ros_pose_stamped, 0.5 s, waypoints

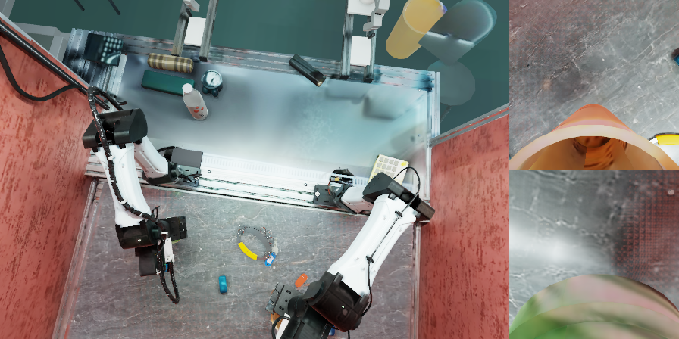R 184 -252 79, -3 -2 -100, 29 -96 1, 83. L 331 121 236, 38 -17 -91, -40 -92 1, 78. Camera 123 11 949, -19 -3 -98, -14 99 0
right_pose: {position: {x: 0.1837, y: -0.2524, z: 0.0794}, orientation: {x: 0.989, y: 0.149, z: -0.014, w: 0.008}}
right_gripper: {position: 0.0833}
left_pose: {position: {x: 0.3306, y: 0.1213, z: 0.2357}, orientation: {x: 0.957, y: -0.198, z: 0.207, w: 0.046}}
left_gripper: {position: 0.0779}

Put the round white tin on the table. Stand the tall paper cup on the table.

right_pose: {position: {x: 0.2330, y: -0.2817, z: 0.0542}, orientation: {x: 0.998, y: 0.068, z: -0.004, w: 0.003}}
right_gripper: {position: 0.0728}
left_pose: {position: {x: 0.3745, y: 0.0507, z: 0.2042}, orientation: {x: 0.934, y: -0.285, z: 0.204, w: 0.066}}
left_gripper: {position: 0.0764}
